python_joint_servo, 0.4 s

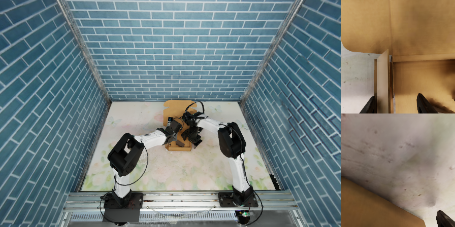R joints 31 128 98 -65 -7 75, 335 -81 19, -15 7 -99, -70 -71 6, 85. L joints -41 109 69 -19 -21 -30, 382 59 64, 60 -4 -80, -4 -100 1, 48. Camera -121 66 888, 64 -1 -77, -1 -100 1
right.servo_j([0.546, 2.227, 1.709, -1.138, -0.122, 1.303])
right.gripper.move(0.085)
left.servo_j([-0.708, 1.896, 1.204, -0.338, -0.374, -0.529])
left.gripper.move(0.048)

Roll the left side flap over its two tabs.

right.servo_j([0.545, 2.237, 1.701, -1.155, -0.113, 1.303])
right.gripper.move(0.086)
left.servo_j([-0.704, 1.958, 1.182, -0.294, -0.375, -0.524])
